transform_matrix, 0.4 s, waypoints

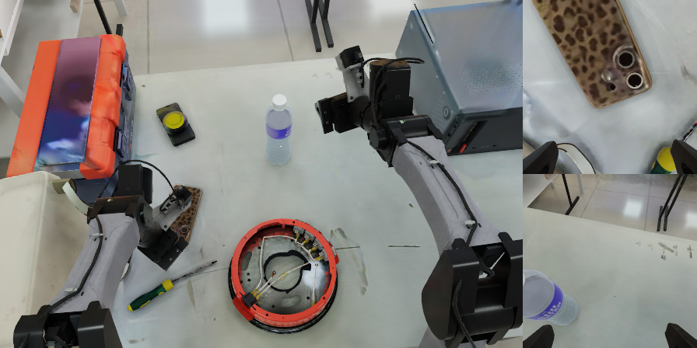R 546 -169 232, 78 23 -58, 28 -96 -1, 91. L 338 233 70, 18 1 -98, -65 -75 -12, 91. Camera 30 23 877, 49 -2 -87, -9 -100 -2
right matrix: 0.556 0.278 0.783 0.546 0.156 -0.960 0.231 -0.169 0.816 -0.006 -0.577 0.232; gripper: 0.091
left matrix: 0.737 -0.651 0.181 0.338 -0.663 -0.749 0.006 0.233 0.132 -0.124 -0.983 0.070; gripper: 0.091

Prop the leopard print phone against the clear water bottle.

right matrix: 0.552 0.300 0.778 0.549 0.164 -0.954 0.251 -0.181 0.817 -0.012 -0.576 0.244; gripper: 0.092
left matrix: 0.880 -0.450 0.149 0.389 -0.455 -0.891 -0.003 0.215 0.134 -0.065 -0.989 0.074; gripper: 0.092
